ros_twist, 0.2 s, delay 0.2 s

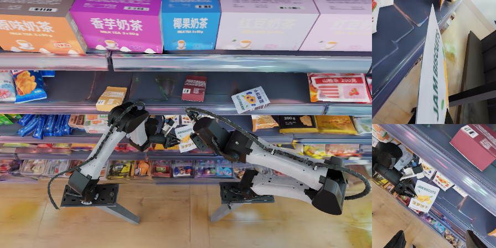R 204 -121 391, 68 28 -67, 56 -79 25, 63. L 303 -42 80, 5 -93 -37, -76 -28 59, 22. Camera -181 -45 1111, 49 -3 -87, -2 -100 2

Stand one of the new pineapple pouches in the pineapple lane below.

right_twist: {linear: {x: 0.035, y: -0.047, z: 0.008}, angular: {x: 0.01, y: -0.01, z: -0.13}}
right_gripper: {position: 0.063}
left_twist: {linear: {x: 0.056, y: -0.181, z: -0.023}, angular: {x: 0.54, y: -0.91, z: 0.36}}
left_gripper: {position: 0.011}
